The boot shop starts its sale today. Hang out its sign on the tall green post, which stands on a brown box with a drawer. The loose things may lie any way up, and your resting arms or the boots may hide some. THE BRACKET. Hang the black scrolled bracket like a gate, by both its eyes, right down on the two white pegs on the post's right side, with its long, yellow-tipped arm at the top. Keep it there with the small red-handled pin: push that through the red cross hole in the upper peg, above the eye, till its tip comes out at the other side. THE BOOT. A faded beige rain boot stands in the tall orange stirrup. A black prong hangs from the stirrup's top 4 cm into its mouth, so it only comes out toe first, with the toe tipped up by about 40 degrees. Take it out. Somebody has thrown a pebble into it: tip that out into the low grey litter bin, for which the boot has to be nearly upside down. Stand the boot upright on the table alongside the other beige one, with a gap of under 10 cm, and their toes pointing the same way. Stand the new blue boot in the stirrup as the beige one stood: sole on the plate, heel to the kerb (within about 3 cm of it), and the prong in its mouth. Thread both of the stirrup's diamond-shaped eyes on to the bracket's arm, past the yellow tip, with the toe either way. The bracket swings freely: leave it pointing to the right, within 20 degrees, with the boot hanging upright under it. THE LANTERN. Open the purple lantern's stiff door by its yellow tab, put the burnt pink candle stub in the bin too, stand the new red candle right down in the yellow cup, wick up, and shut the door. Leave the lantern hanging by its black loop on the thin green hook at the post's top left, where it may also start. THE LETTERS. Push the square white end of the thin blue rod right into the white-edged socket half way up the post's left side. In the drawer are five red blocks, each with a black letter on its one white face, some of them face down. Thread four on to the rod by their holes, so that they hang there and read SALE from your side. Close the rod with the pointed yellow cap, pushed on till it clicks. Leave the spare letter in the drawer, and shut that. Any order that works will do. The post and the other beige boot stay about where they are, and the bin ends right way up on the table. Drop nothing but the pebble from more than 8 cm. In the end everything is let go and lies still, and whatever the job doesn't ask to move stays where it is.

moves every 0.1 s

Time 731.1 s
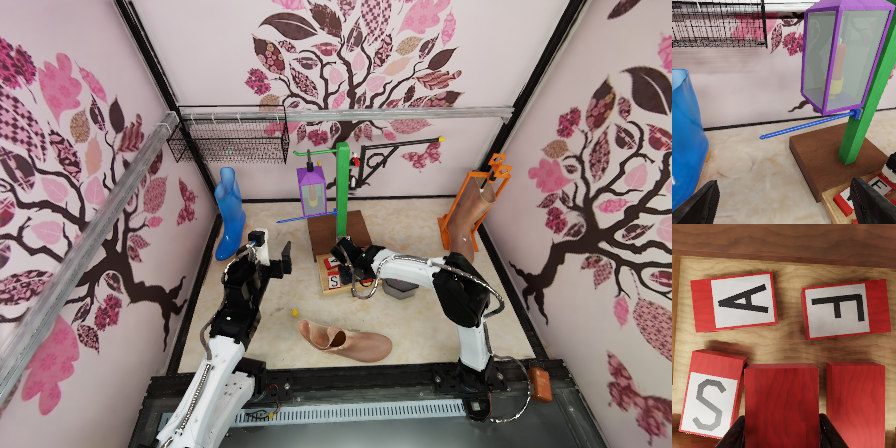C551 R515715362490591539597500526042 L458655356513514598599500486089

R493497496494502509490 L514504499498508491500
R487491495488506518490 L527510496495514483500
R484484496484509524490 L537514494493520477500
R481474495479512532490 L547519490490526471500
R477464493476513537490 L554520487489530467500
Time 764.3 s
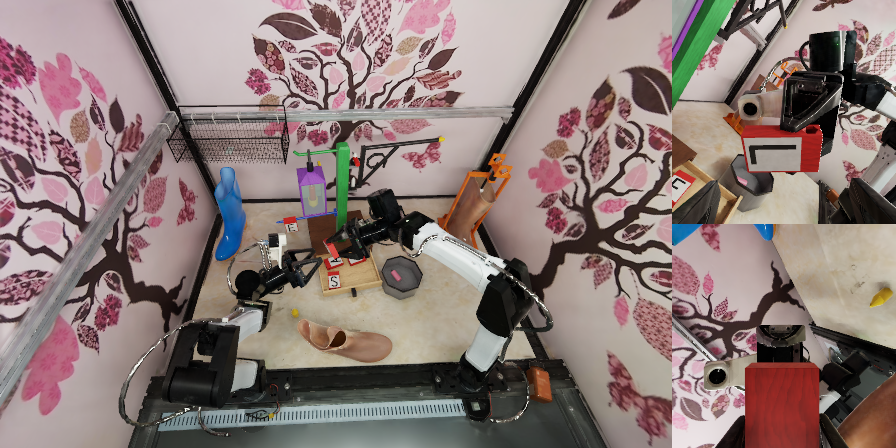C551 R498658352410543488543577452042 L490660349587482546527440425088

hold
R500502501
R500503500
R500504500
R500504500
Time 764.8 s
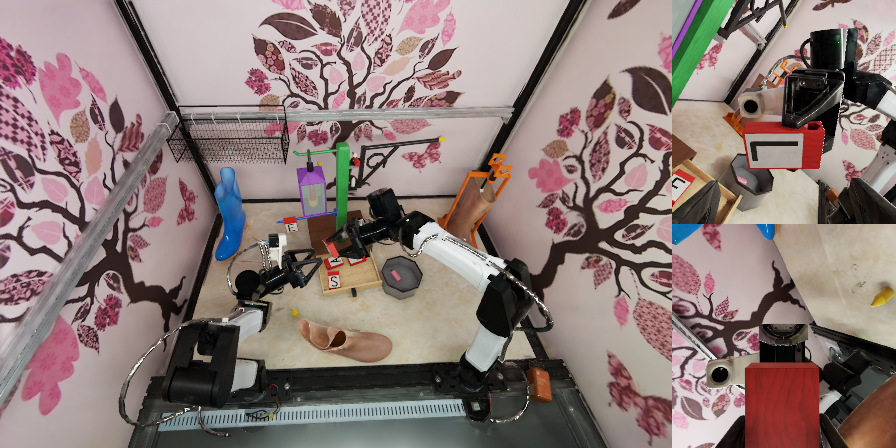C551 R498657352410543488543577452042 L490660349587482546527440425088

R500504500
R500504501
R500503501
R500503501
R500503501
R500503501
R500503501
R500502501
R500502501
R500502501 L502499503501499500500
R500502501 L504498506501498499500
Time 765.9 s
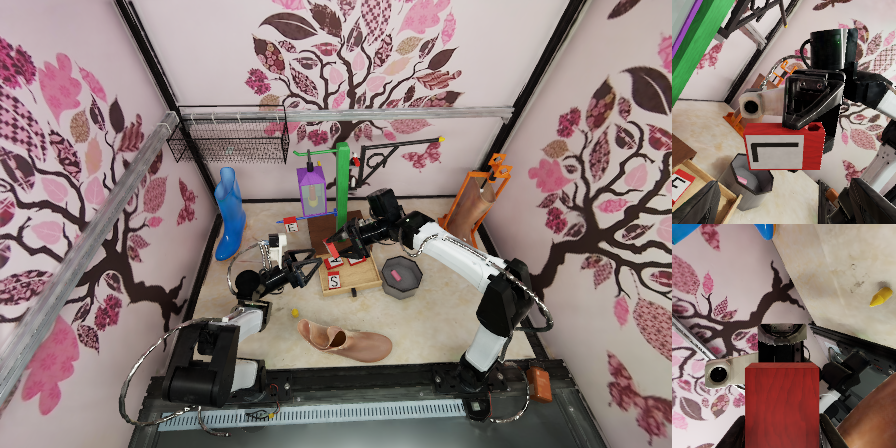C551 R498658352410543488543577452042 L490661349587482546527439425088

R500502501 L508497509501497499500
R500502501 L512494513502496498500
L515491515503496499500
L516490517503496499500
L514489515503496500500
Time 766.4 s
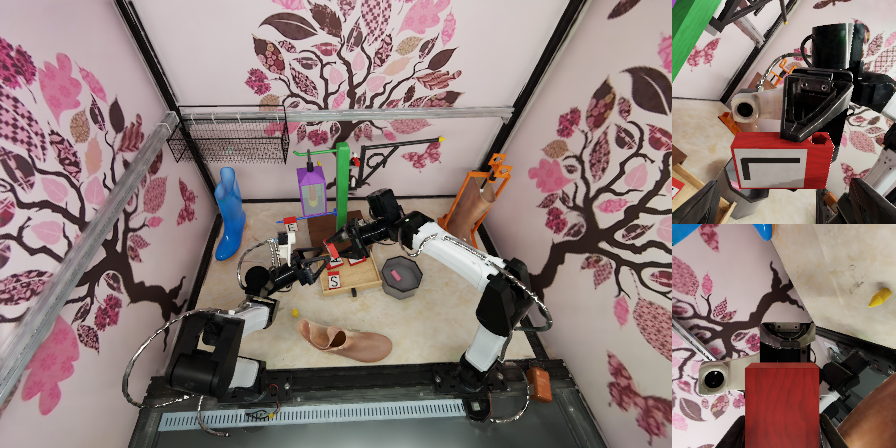C551 R498658352411543488543576452042 L496661351587481545525438426088

L512491514502497500500
L508493511502497500500
L506494509
L503495507
L502495507502498501500
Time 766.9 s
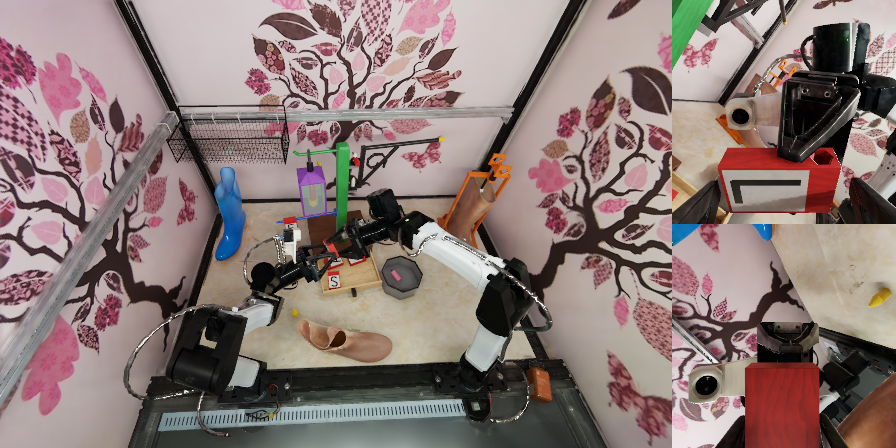C551 R498658352411543488543576452042 L499660352587481545525438426088

L500494507503498501460
L500494506503498501460
L500495505502498501460
L501494504503499500460
L501495503503499500460
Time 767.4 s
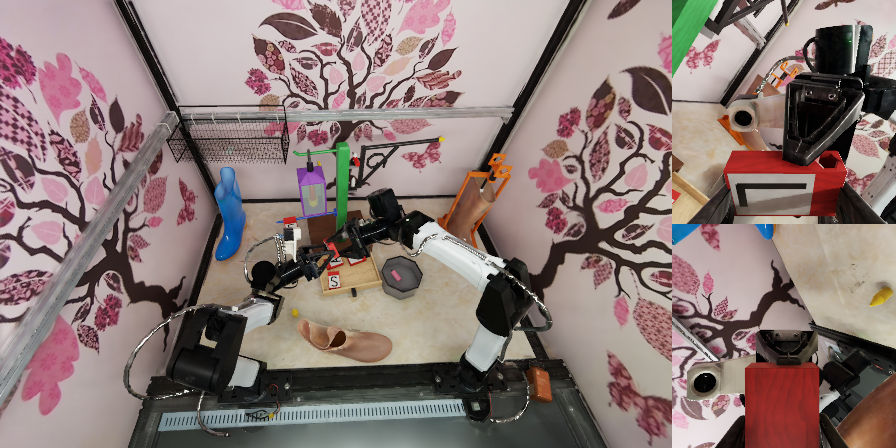C551 R499658352410542488543577452042 L499660353587481546526438426065

L500495503503499500460
R499502499 L500495502
R499502499 L500496502
L500496501
R500502499 L500496501
R500502499 L500496501
R500502499 L500496501
R500502499 L500496501
R500502499 L500497500
R499502498 L499497500
R500502499499500500514 L499497500
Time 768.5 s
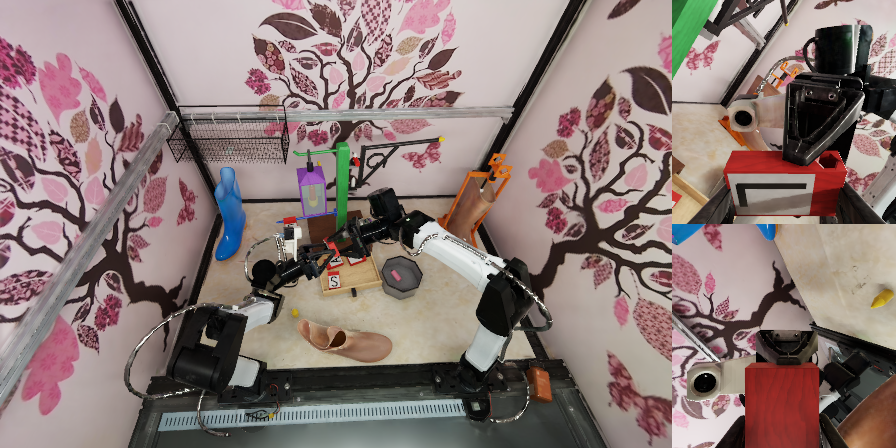C551 R499658353410542488542577453042 L500659354587481546526439425065

R500502499499500500514 L499497500
R500502499499500500513 L500497500
R500500498 L499502498
R500500498 L499502498
R500500498 L499502498
R504500496 L499502498
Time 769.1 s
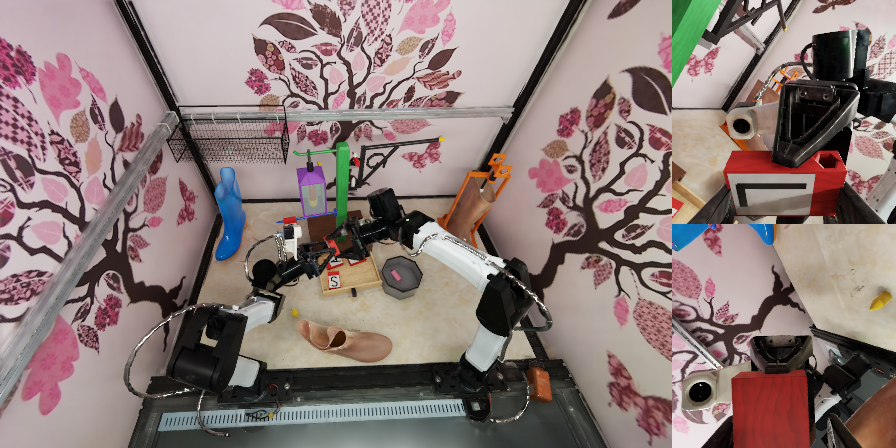C551 R499658353410543490542577452054 L500658354586480547527441424065

R507499495499498500500 L500502498
R517496494499497499500 L500502497
R526493493498497498500 L500502497
R539488496503498497500 L495501504496497497490
R550483501508500495500 L489500511494492495490
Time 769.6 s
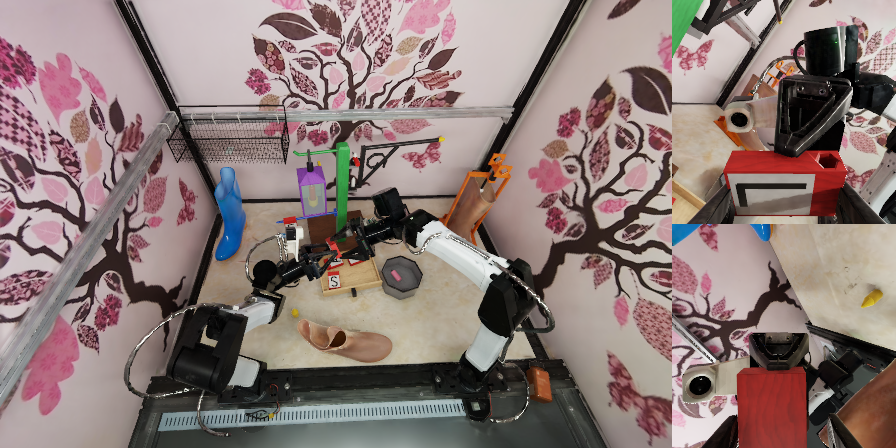C551 R504658353411544488545576453055 L501658353587480544525440424065

R558482501521502490500 L477501522490483490490
R558483497533502486500 L467504530487477487490
R556478491544500484500 L454514534480473483490
R558479488548499482500 L444521537476471480490
R559482491548498480500 L434528542474468477490
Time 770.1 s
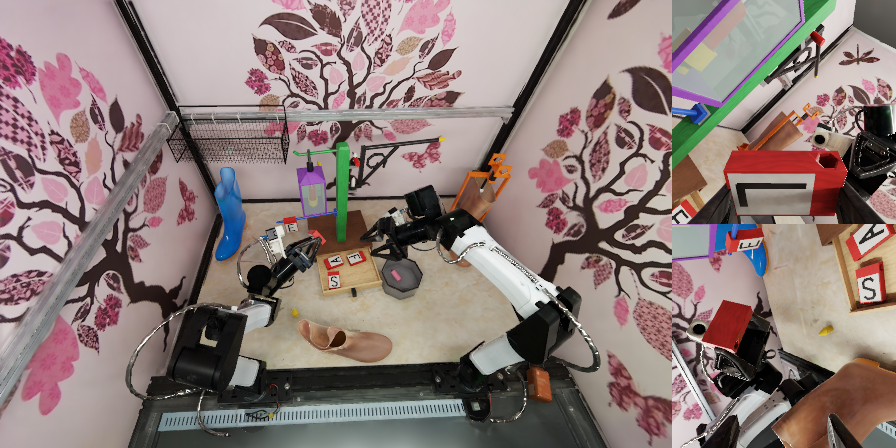C551 R525653350420559510557580482055 L487659363566474571532425443065

R560485495547499478500 L430533545473467475490
R559486496546499476500 L428537545474467473490
R559485495546499475500 L427539543475466472490
R559482494546499475500 L426541532477465471490
R559480494545499474500 L425541523479465471490
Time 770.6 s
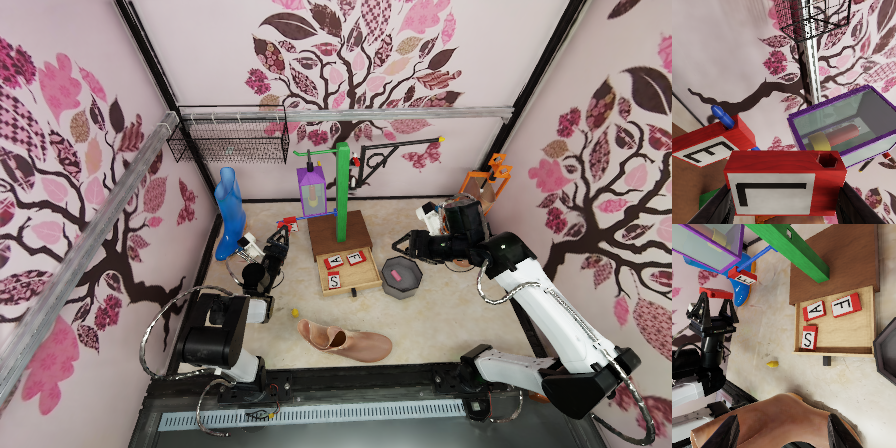C551 R547649345436564543576561522055 L460669378522483596521405478065

R558478494544500473500 L427542523480464472490
R556477494543500472500 L430546526480464473490
R553478493541501473500 L452541529483472480490
R550477492539502474500 L471533529487479486490
R540477493534503478500 L495525520490489492490
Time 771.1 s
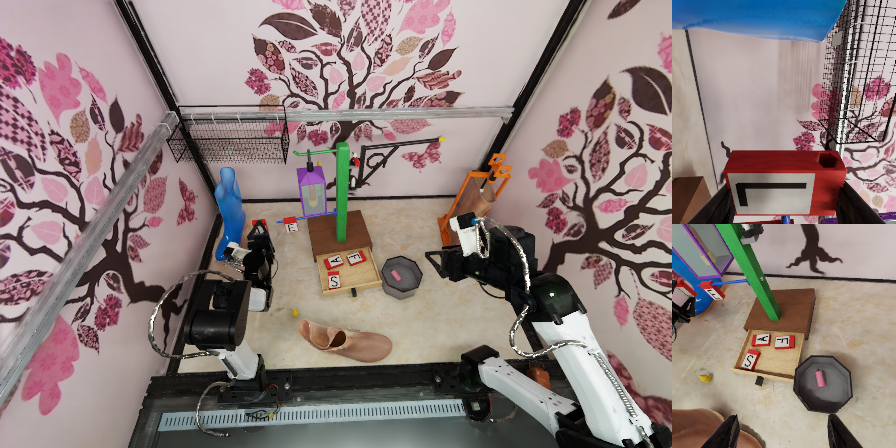C551 R567644339455553571589521541055 L440677388482495598499400494065

R532477495529503482500 L511519513492495497490
R522480497522502488500 L518516507493500499490
R516484500515503493500 L516516505493502500490
R509486501511502497500 L508517504493501500490
R504485502509501499500 L505517504493501500490
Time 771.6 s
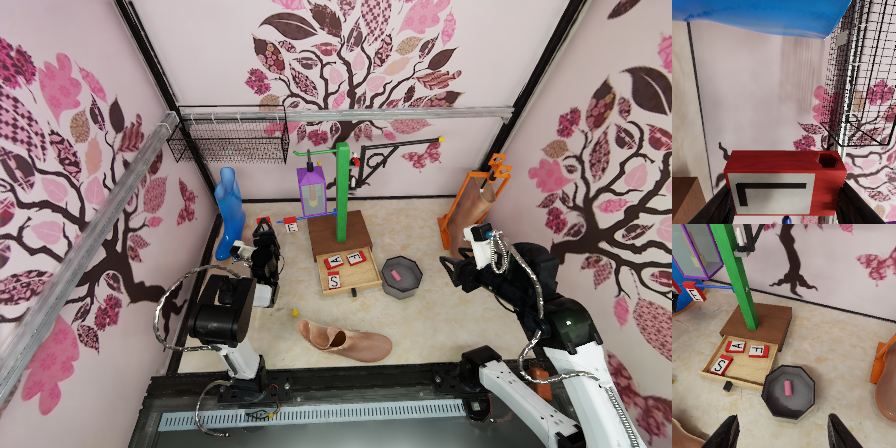C551 R573643336462545580591503542055 L444677390480495598497400495065

R503485503508501500500 L504517504493501500490
R503485503508501500500 L504517504493502500490
R503485503507501500500 L505517503493502501490
R503485503507501500500 L505517503493502501490
R503486502506501500500 L504515503494502501490
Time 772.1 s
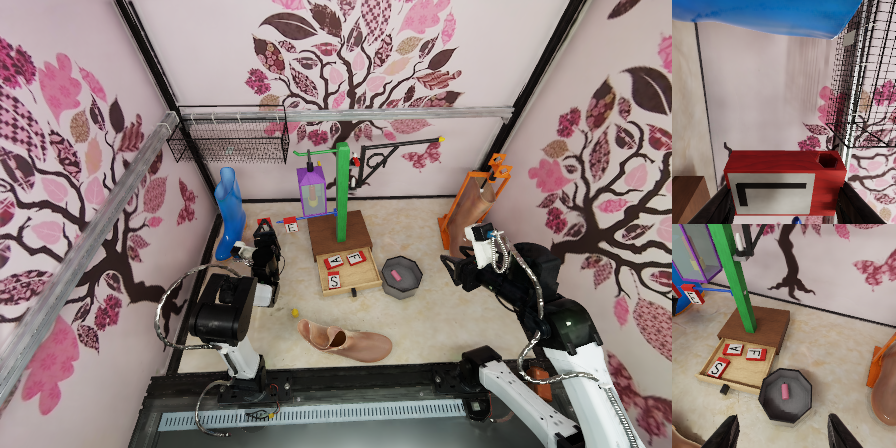C551 R574641337462543582591502541055 L444680390480498598497400498065

R502489501505500501500 L504510502496501500490
R501491500504500501500 L502505501
R500494499 L502501500
R498497499
hold
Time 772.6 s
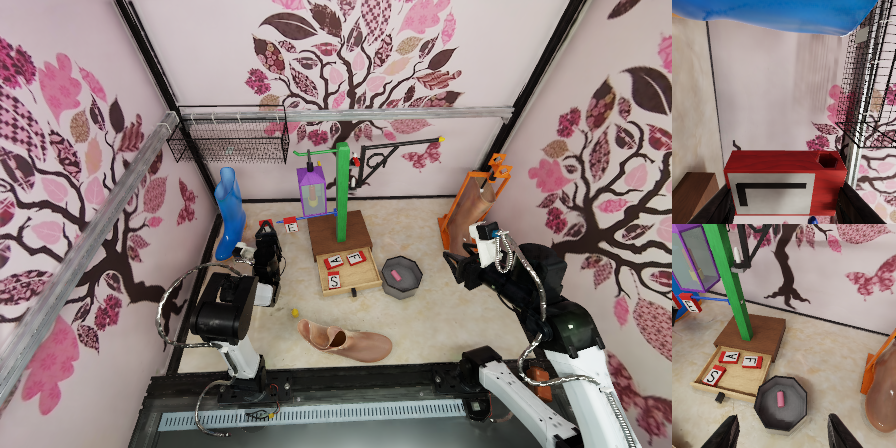C551 R575639337463539584592500540055 L445682391481501598497400501065

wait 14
L501499499
L502500499
L504501499
L505503499
L504504499
L503505500
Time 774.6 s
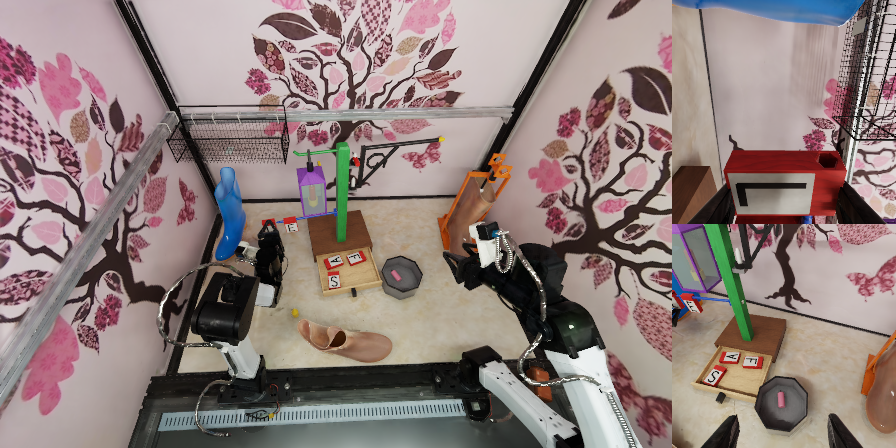C551 R575639337463539584592500540055 L447681391482500598497400499065

L501506500
L500505500
L499504500
L498504500
L498504500
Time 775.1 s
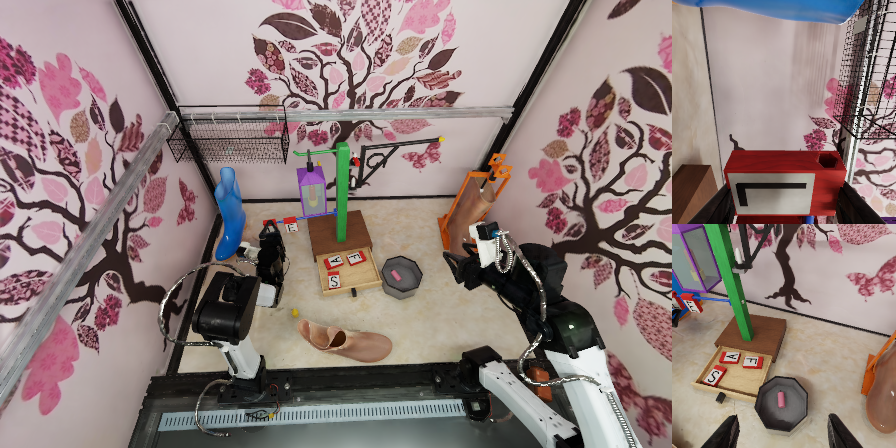C551 R575639337463539584592500540055 L448681391482500598497400500065

L498504501
L498504501
L498504501
L499503500
hold
hold
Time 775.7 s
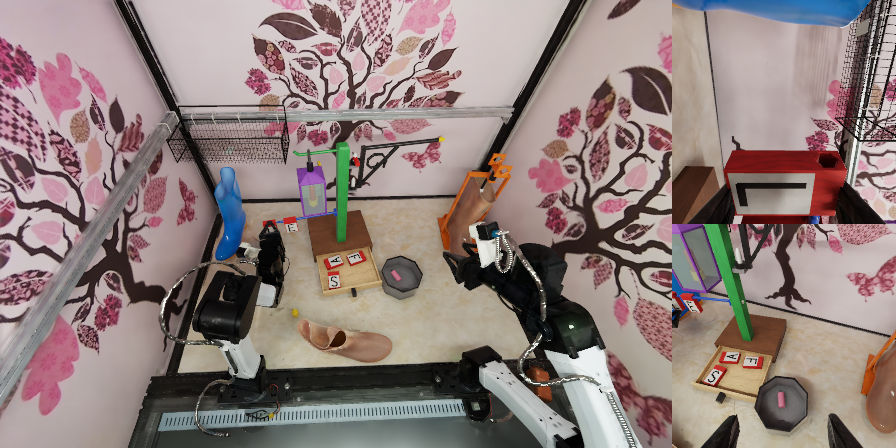C551 R575639337463539584592500540055 L448682391481501598497400500065

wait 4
L501500501
L502500501500500499490
L504500501500499498490
L505500501
L505501501500499498490
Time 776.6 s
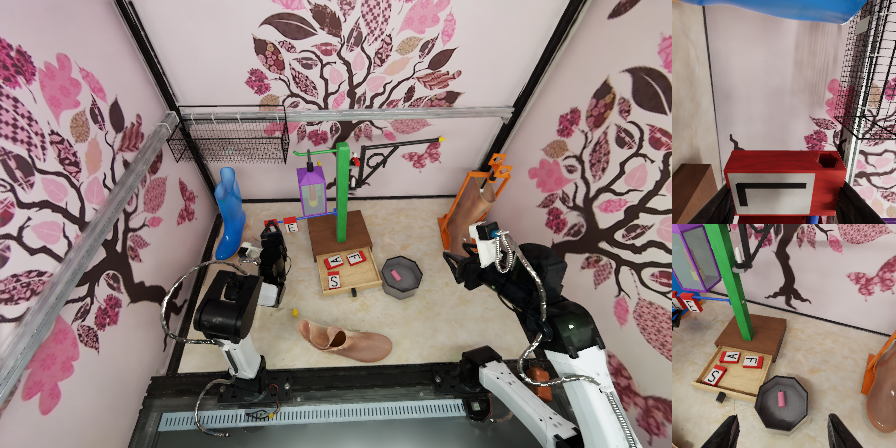C551 R575639337463539584592500540055 L449682391481500598496400500065

L505502501
L506502501
L507501502
L506500502
L506500502
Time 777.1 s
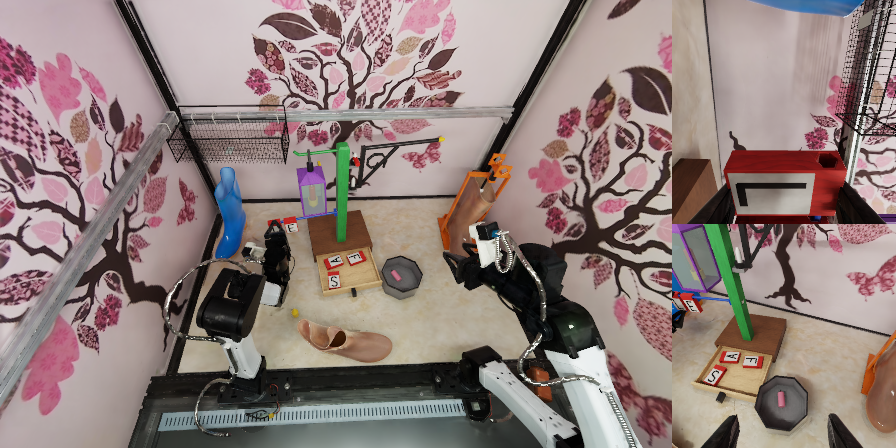C551 R575639337463539584592500540055 L452682392481501598495400500065

L505499501
L506500501
L506500501
L505501502499499501490
L506501502
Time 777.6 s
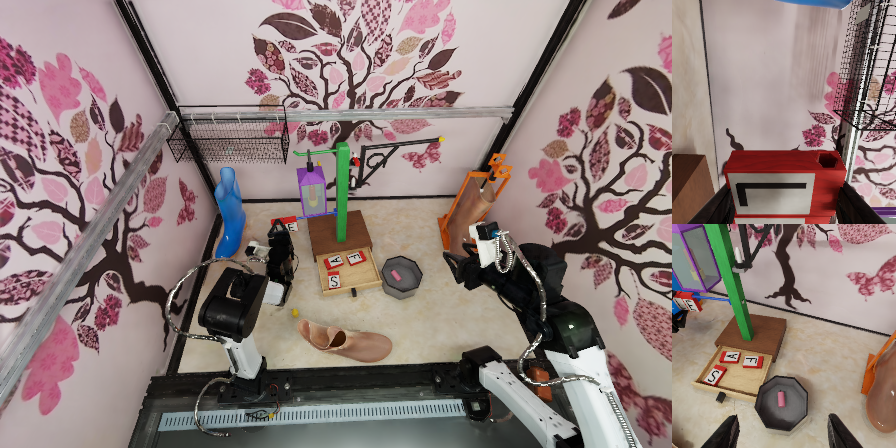C551 R575639337463539584592500540055 L455681392480500598495400499065

L507502502
L507502502
L508502502
L507502502
L507502502
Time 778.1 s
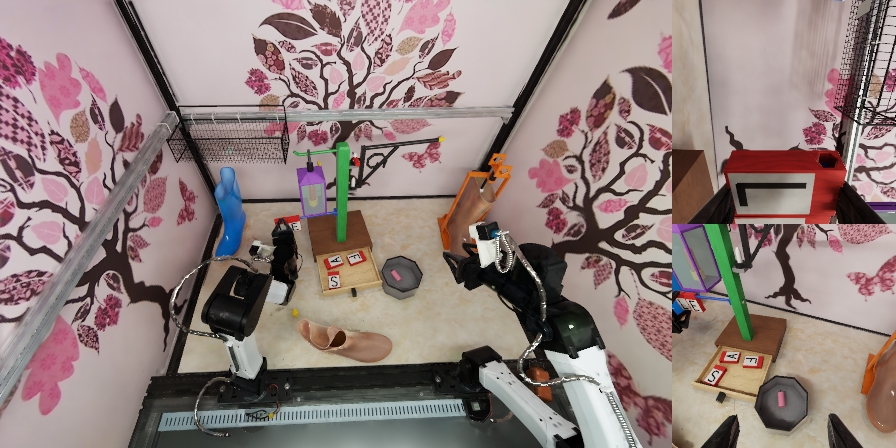C551 R575639337463539584592500540055 L458681393480500598495400498065

L508502502
L508502502
L508503502
L508503502
L508503502
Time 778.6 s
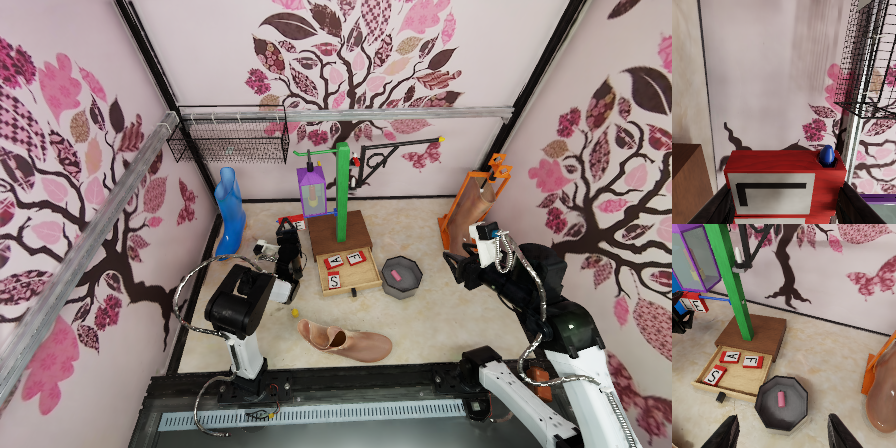C551 R575639337463539584592500540055 L461681393480499598495400498065

L507502502
L507502502
L508502502
L507503501
L506503501498501501490
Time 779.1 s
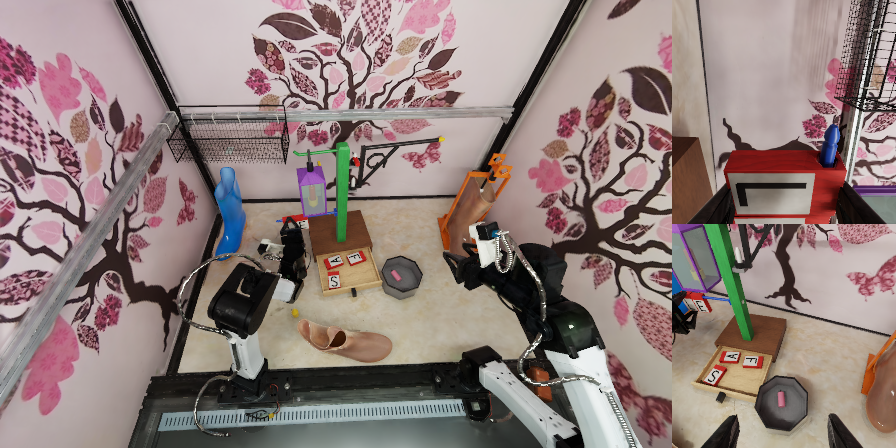C551 R575639337463539584592500540055 L464681394480499598495400498065

L502503501
L501503501
L501502501
L501502501
L501502501
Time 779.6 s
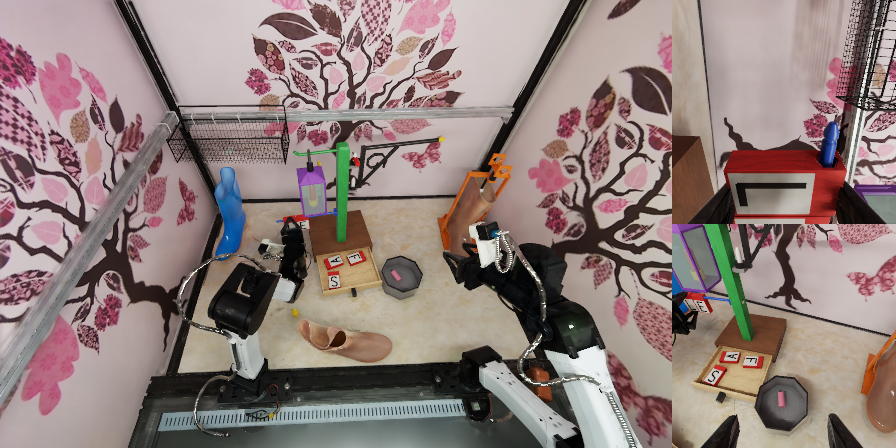C551 R575639337463539584592500540055 L464681394480500598495400499065

L501502501
hold
hold
hold
L500500500500500500517
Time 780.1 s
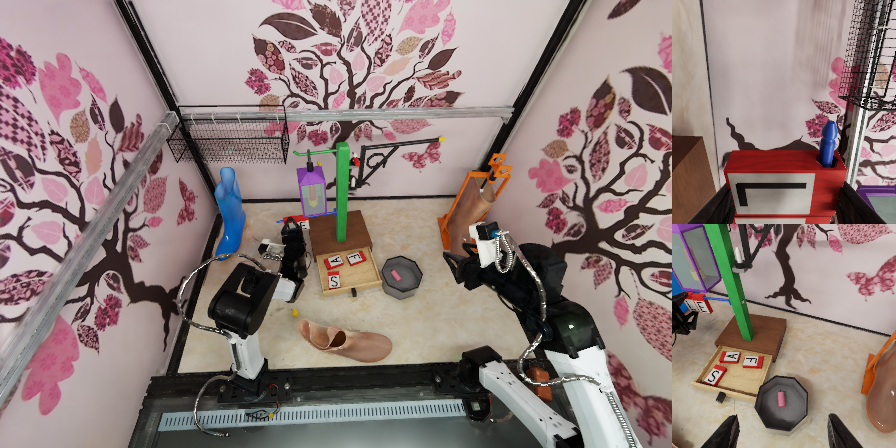C551 R575639337463539584592500540055 L465682394480501598495400500066

L500500500500500500517
L500500500500500500516
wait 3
L499500495
L499499491500499500500
L500503479499498502500
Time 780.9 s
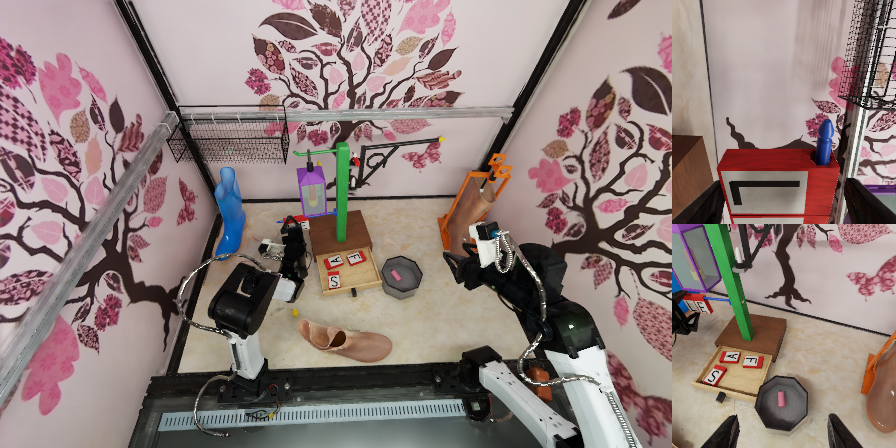C551 R575639337463539584592500540055 L465682394480501598495400500081

L502506468497498503500
L514514468490501512500
L524520475484503519500
L535532487475508529500
L539544494468511536500
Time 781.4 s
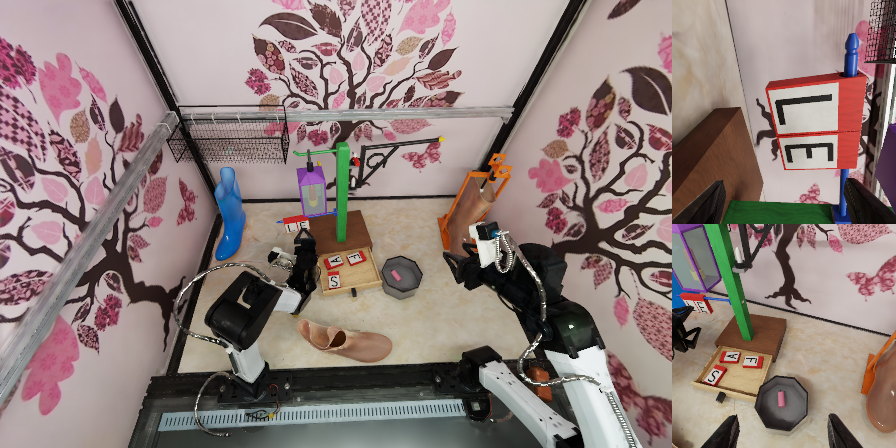C551 R575639337463539584592500540055 L477689385487515598513402516081

L534542499466512538500
L528543499465514539500
L518547492462515539500
L513549487460516539500
L510545479460518537500
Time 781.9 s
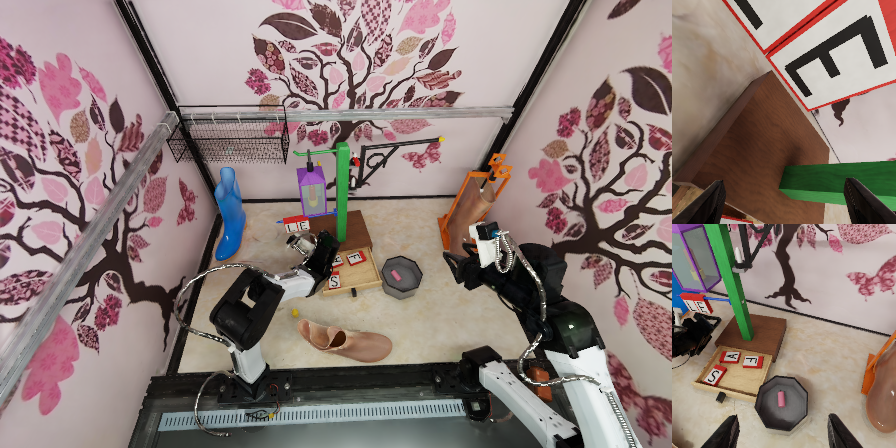C551 R575639337463539584592500540055 L489697387492545589553426542081

L509541474460519536500
L507539469460520535500
L505538467460521535500
L505537465460521533500
L504535465461521532500
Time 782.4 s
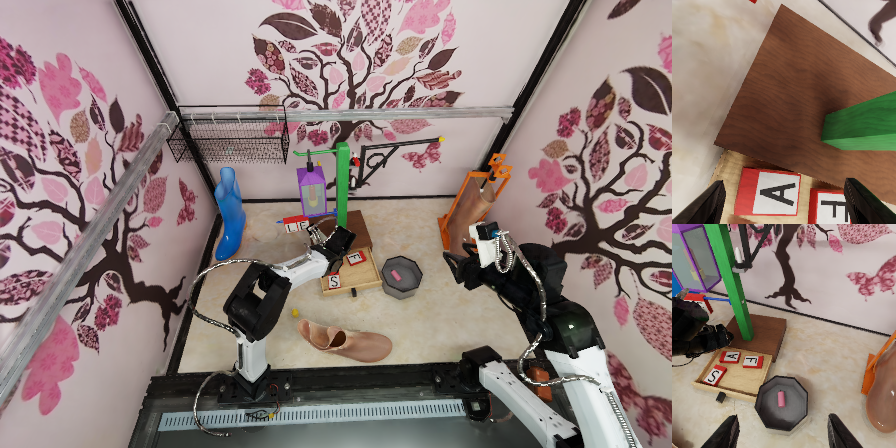C551 R575639337463539584592500540055 L497705383490574567583469546081

L506531471466519528500
L507528476471517524500
L503526487481511517500
L498525497489506510500
L491522498493502507500
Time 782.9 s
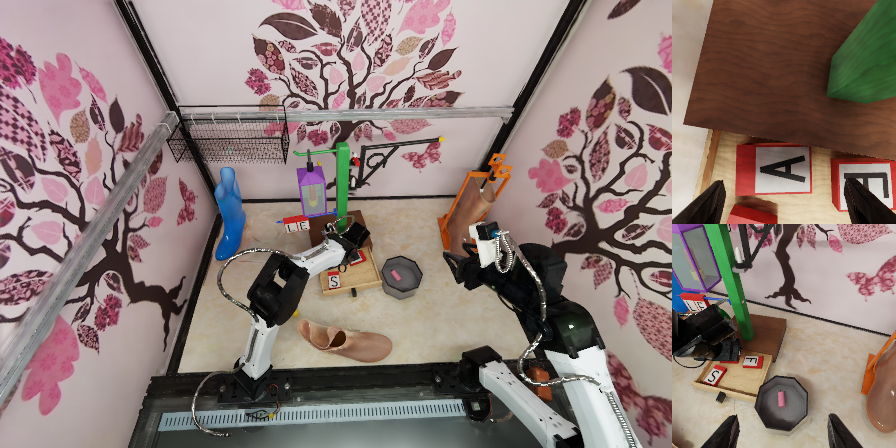C551 R575639337463539584592500540055 L503713380484585550593496536081

L490517499495501505500
L492510499497500504500
L493506499498500503500
L493505499499499503500
L493505499499500503500
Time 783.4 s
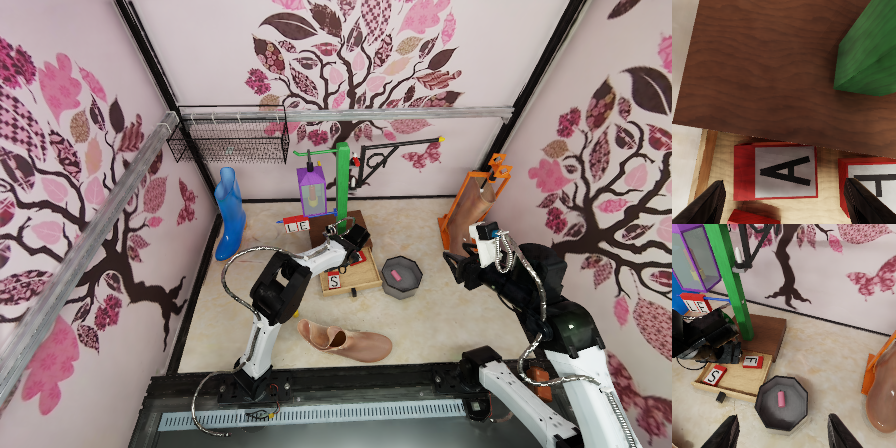C551 R575639337463539584592500540055 L503716380484586549594498535081

L492505499498499503500
L492505499498499503500
L492505498498499503500
L492504498498499503500
L494502498
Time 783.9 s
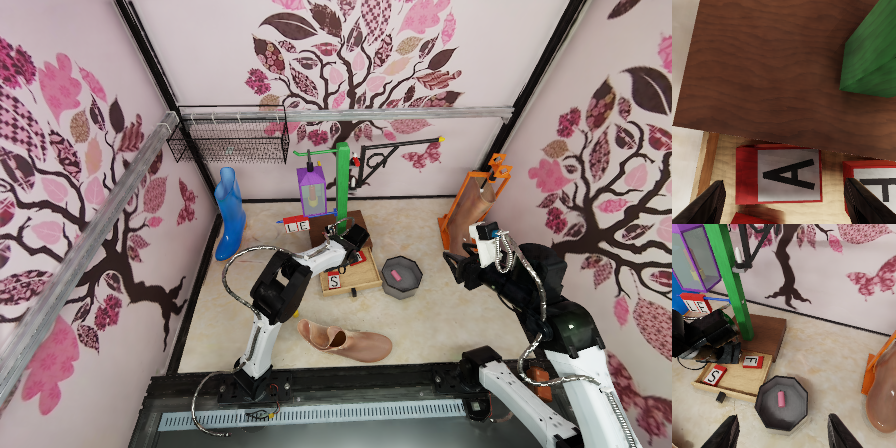C551 R575639337463539584592500540055 L502717380483586548594499535081

L495501499
L497501499
L498500500
L499499501
hold
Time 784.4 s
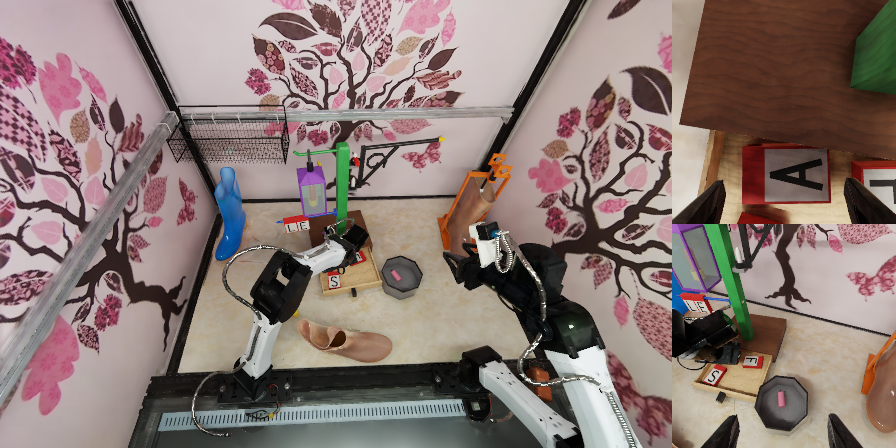C551 R575639337463539584592500540055 L501717379482587547593501535081

hold
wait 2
L501503502501500499500
L502506503
L502510504
L502513503
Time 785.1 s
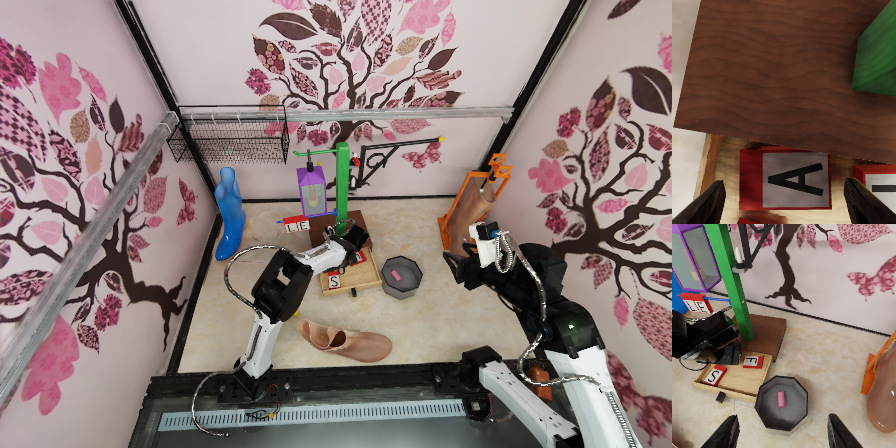C551 R575639337463539584592500540055 L501719380481586547593501536081

L500514502
L499514500
L499511499
L499508499
L500504500
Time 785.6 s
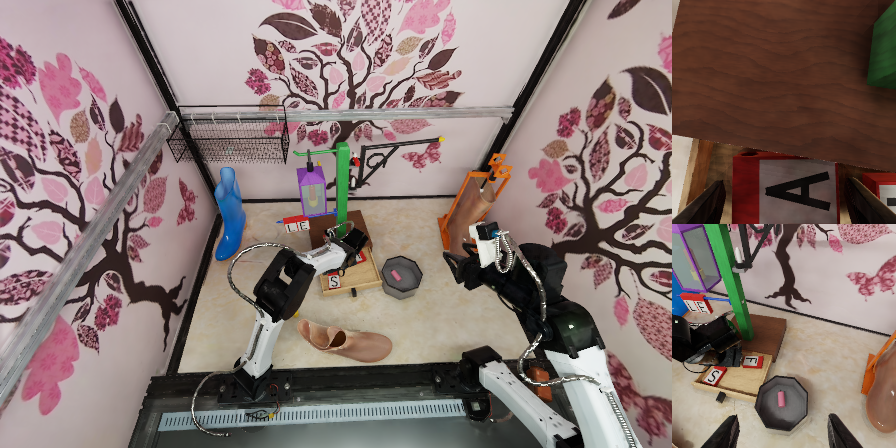C551 R575639337463539584592500540055 L501722380481586547593501536081

L500503500
L500503500
L500503499
L500502499
hold
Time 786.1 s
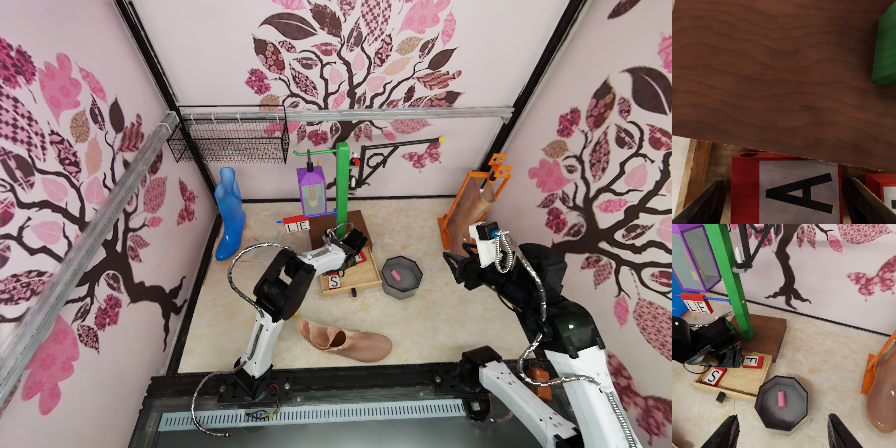C551 R575639337463539584592500540055 L500723380481586547593500536081

hold
hold
hold
hold
L500500500499500500460
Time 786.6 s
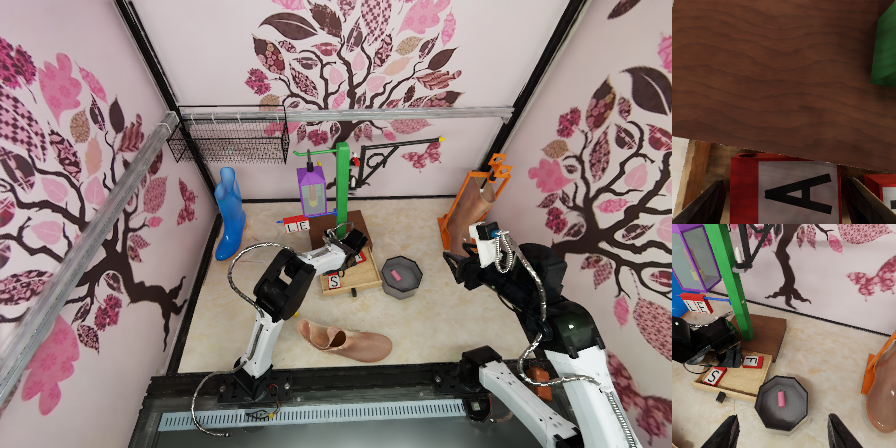C551 R575639337463539584592500540055 L501723380482586548593500536073

L500500500499500500460
L500500500499500500460
L500500499499500500460
L501500499499500500460
L500498498
L499495497498500501490
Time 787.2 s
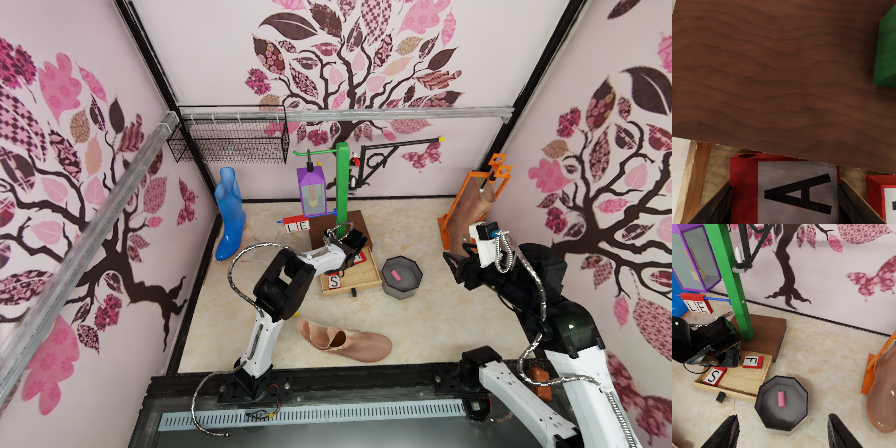C551 R575639337463539584592500540055 L500723380481586547593501536065

L499490497
L499485497
L500480499
L502475501
L504474503502500498490
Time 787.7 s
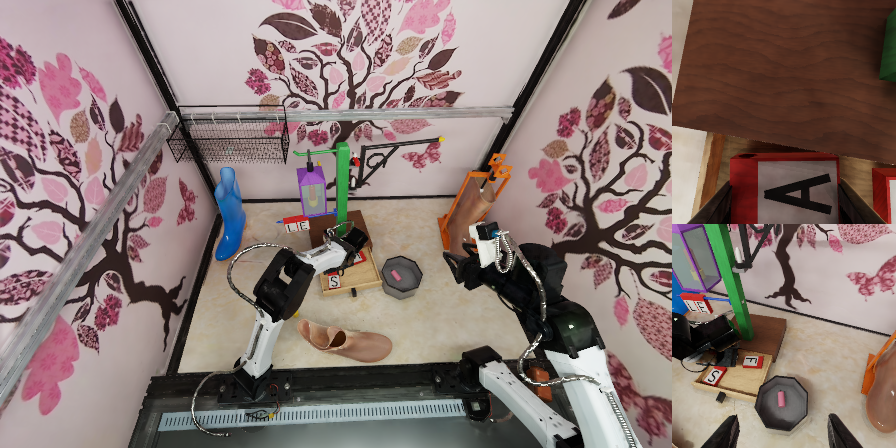C551 R575639337463539584592500540055 L499721379479587544593504536065

L505473505503500497490
L504477504504500496490
L504479503504500496490
L503481503503500496490
L503482503503500497490
